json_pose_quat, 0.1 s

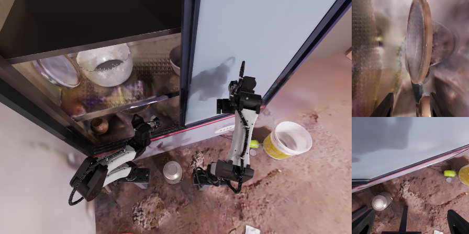R 272 -275 760, 49 -2 -87, -1 -100 1, 94. L 292 213 604, 89 41 -18, -14 -13 -98, 46. Camera -173 -33 1393, 52 2 -85, 3 -100 0
{"right": {"position": [0.272, -0.275, 0.760], "rotation": [0.007, 0.967, -0.002, 0.256], "gripper": 0.094}, "left": {"position": [0.292, 0.213, 0.604], "rotation": [0.529, -0.659, 0.396, -0.358], "gripper": 0.046}}

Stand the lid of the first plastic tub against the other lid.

{"left": {"position": [0.300, 0.211, 0.591], "rotation": [0.530, -0.641, 0.424, -0.359], "gripper": 0.047}}
